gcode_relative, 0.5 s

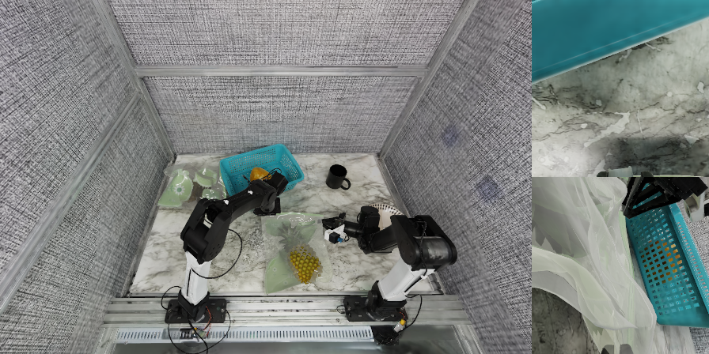R 301 -159 73, 41 88 -25, 58 -4 81, 4. L 358 55 64, 27 -5 -96, 2 -100 6, 20. Camera -121 66 887, 63 0 -78, -1 -100 0

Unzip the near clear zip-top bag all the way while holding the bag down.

T1 G91 G1 X0.4 Y0.3 Z0.6 A0.1 B-0.5 C0.1 S0.0
T2 G91 G1 X0.0 Y-40.1 Z4.3 A-2.9 B0.0 C-0.1 S19.2
